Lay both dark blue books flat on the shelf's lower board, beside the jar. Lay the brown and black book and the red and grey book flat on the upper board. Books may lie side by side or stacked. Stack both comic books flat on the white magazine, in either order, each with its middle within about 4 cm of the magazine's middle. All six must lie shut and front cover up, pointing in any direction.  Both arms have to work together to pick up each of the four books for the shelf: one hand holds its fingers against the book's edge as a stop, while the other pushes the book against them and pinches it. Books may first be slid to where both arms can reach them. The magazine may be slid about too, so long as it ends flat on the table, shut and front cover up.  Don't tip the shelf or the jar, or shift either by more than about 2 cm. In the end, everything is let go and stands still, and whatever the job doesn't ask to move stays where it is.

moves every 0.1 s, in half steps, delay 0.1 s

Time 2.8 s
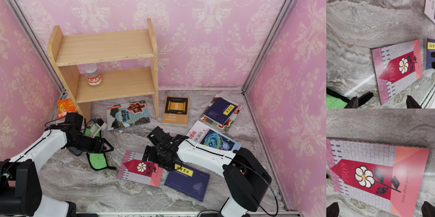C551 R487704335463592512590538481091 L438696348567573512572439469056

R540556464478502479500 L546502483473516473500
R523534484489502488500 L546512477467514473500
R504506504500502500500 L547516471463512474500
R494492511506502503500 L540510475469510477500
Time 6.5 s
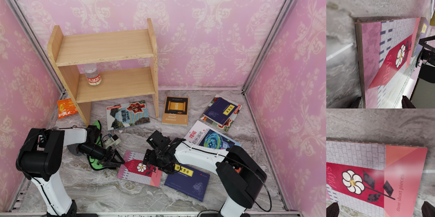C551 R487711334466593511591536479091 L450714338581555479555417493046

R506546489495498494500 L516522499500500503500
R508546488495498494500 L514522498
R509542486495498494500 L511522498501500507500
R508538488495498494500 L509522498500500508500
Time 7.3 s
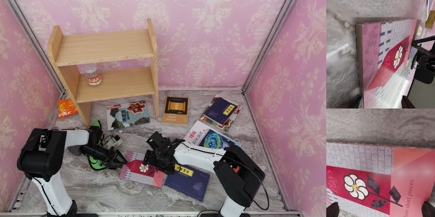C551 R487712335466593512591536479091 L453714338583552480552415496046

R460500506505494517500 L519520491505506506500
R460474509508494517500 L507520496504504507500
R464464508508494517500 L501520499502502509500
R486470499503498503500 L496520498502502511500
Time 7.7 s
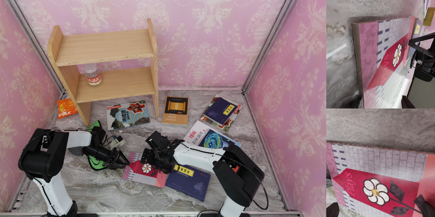C551 R483710337459590515588543481091 L456714337584550479550414494046

R509478489498500491500 L493520498502502511500
R512474484490502471500 L492518497499500511500
R512470484487502455500 L490518498499500511500
R508476485485502451500 L499512499499500511500
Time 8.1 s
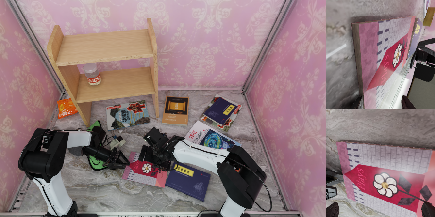C551 R480701338463592515590539481091 L456714337584550479550414494046

R521506481480502445500 L506508497498500510500
R552528474482504459500 L521504500501500507500
R565524479491504478500 L535500500504502504500
R573520477495502488500 L547498501507502502500
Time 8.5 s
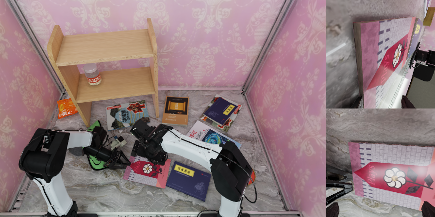C551 R479698338476596512594526480091 L458714336584550477550414496046

R572514478497502494500 L552496504510502499500
R569512484 L554498506509500498500
R567520482497500494500 L556498509509500498500
R565522482496500496500 L556502509507498496500
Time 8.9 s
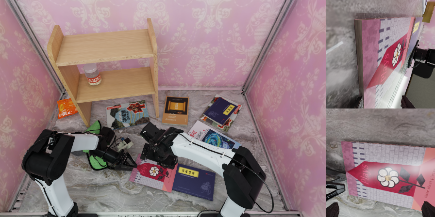C551 R490698334478597512594524477091 L466714334584549474549413494046

R562522482 L558508507504498496500
R562522479496498496500 L558508507504498496500
R561520478496498496500 L561508507504498496500
R564520475493496495500 L561508507504498496500
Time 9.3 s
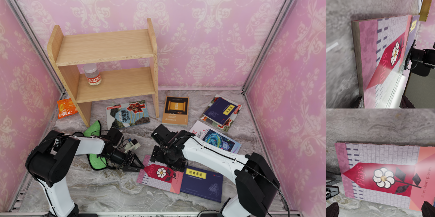C551 R501699332480597512594523475091 L476713332585545472545411493045

R570522470492496494500 L561510507504498496500
R571524468492496494500 L562508509506498497500
R567524467490496495500 L563508507506498497500
R546524480497494506500 L553510508507498499500
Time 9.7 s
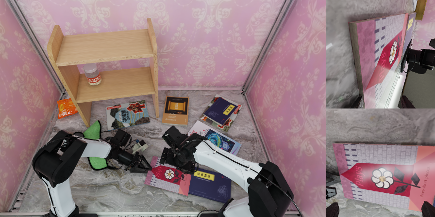C551 R511699330481597513594522473091 L484713330586542470541409492045

R525526491502492517500 L543512512508498500500
R520540493507490526500 L525514518508494503500
R520550493511488533500 L513518520508492506500
R526552484504492523500 L502524526509490510500
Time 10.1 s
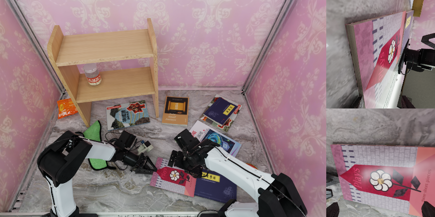C551 R518704328473595515591531473091 L488713329586540469539408492045

R524546481499494514500 L494532527509488513500
R525536477493494501500 L490532528509488513500
R538536468488496492500 L487532528508488515500
R524530473492496497500 L496532520506488516500
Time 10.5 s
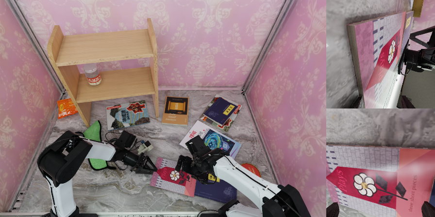C551 R522708326469594515590534472091 L488713329586540469539408492045

R509526481494494505500 L505532514503490516500
R502522485494494505500 L509532513503490516500
R501518489496496504500 L512532516505488514500
R499516490497496503500 L521532514506488516500
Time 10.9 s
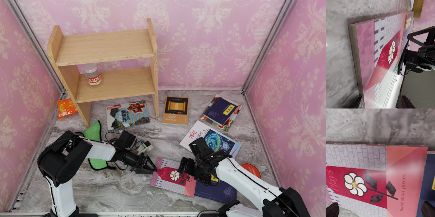C551 R524710325469594514590534472091 L489713330586540469540409494045

R499516487497496503500 L528532513508488515500
R499516487496496501500 L534530507508490515500
R502516487496496501500 L538530506508490512500
R501512489494496500500 L522528510508492509481
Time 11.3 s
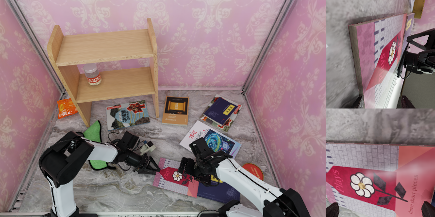C551 R524710325469594515590534472091 L492713329586541470540409492045

R499508487493496501500 L506528516507492507481
R501502489494496500500 L499514525507492499474
R501498489494494500500 L501498528510494491485
R500496492494494500500 L506488527512496486492
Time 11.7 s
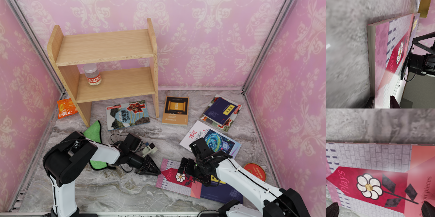C551 R525710324469594514590534472091 L493717328585543470543410493012

R499494493496496501500 L509480527514496485500
R503492494 L506478522508496488488
R509492492 L503476516502496490488
R512492489494498500500 L501472513500496492500
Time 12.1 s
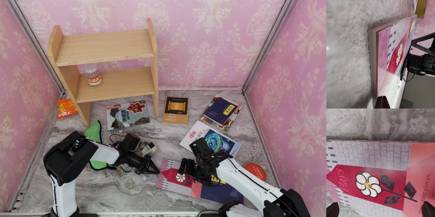C551 R525710324469594513590534472091 L493716329587541471540409492001

R512494489494498500500 L501470513500496492500
R506496489494496500500 L501472513502496493500
R503496492 L502472514505496493500
R500496494 L503474516506496495500
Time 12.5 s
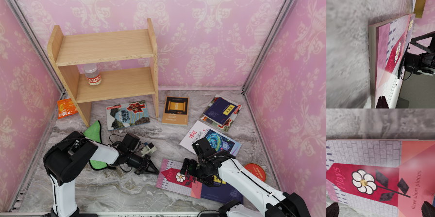C551 R527709323469595512590533472091 L493715328587539470539408495000

R499498496 L503474516507496493500
L505474517507496493500
L505474517507496493500
L505476517507496493500
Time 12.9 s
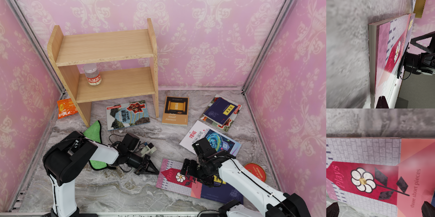C551 R527709322469595511590533472091 L493715329587539470539408495000

L505482514507498493500
L505490509504498496500
L503496503
hold
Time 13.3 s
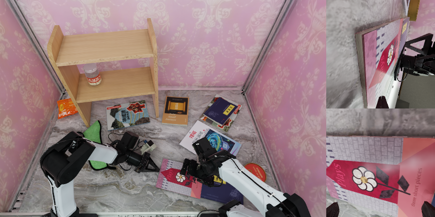C551 R527709322468594510590533473091 L493712330588537472537407493000

hold
R519466483494498497500 L496462496495502494500
R539432465490496495500 L490424492489502488500
R544404477496498498500 L486406499492502483500
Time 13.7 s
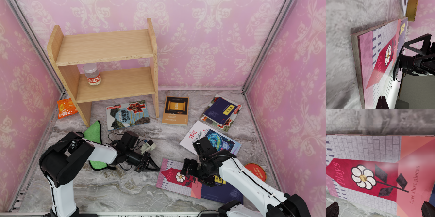C551 R528706322469595509590533472091 L493710331589536472535407493000

R540398485500500500500 L483412505494500484500
R526442482 L487454501493500493500
R514480477492496497500 L492486497490502498500
R506506473492496497500 L496502493491502502500
